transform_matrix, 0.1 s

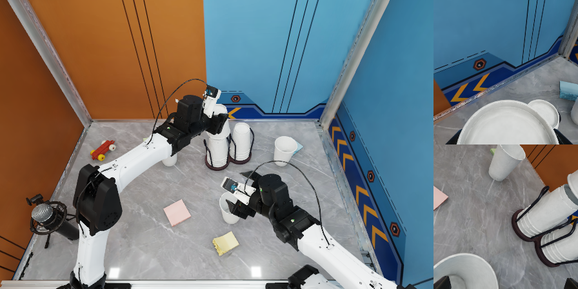R 270 -120 184, 68 55 -49, 73 -48 48, 93. L 518 -64 275, 77 -54 -34, -57 -82 0, 65. Camera -129 -60 878, 64 0 -77, 0 -100 0
right matrix: -0.028 0.732 0.681 0.270 0.682 -0.484 0.549 -0.120 0.731 0.479 -0.485 0.184; gripper: 0.093
left matrix: 0.279 -0.572 0.771 0.518 -0.198 -0.820 -0.537 -0.064 0.940 -0.003 -0.342 0.275; gripper: 0.065

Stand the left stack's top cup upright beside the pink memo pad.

right matrix: -0.258 0.668 0.697 0.268 0.684 -0.383 0.621 -0.112 0.682 0.637 -0.358 0.207
left matrix: 0.376 -0.589 0.715 0.493 -0.201 -0.806 -0.558 -0.052 0.905 0.066 -0.421 0.304; gripper: 0.054
